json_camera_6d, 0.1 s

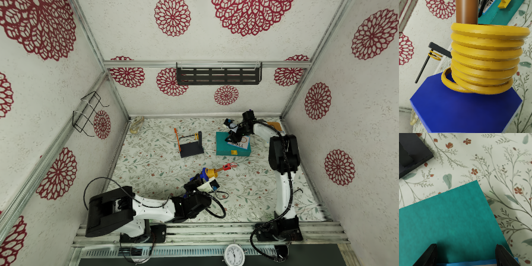R 184 21 1040, -59 26 77, 43 -70 57, 59. L -2 217 801, 19 -52 83, 53 77 36, 19. Camera 885, 0 -64 -77
{"right": {"position": [0.184, 0.021, 1.040], "rotation": [-0.684, -0.662, -0.305, 0.429, -0.704, 0.566], "gripper": 0.059}, "left": {"position": [-0.002, 0.217, 0.801], "rotation": [0.827, -0.372, -0.420, 0.529, 0.767, 0.362], "gripper": 0.019}}

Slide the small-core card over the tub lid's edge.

{"right": {"position": [0.216, 0.020, 1.041], "rotation": [-0.668, -0.714, -0.209, 0.528, -0.653, 0.543], "gripper": 0.060}, "left": {"position": [-0.003, 0.218, 0.801], "rotation": [0.827, -0.373, -0.421, 0.530, 0.767, 0.362], "gripper": 0.000}}
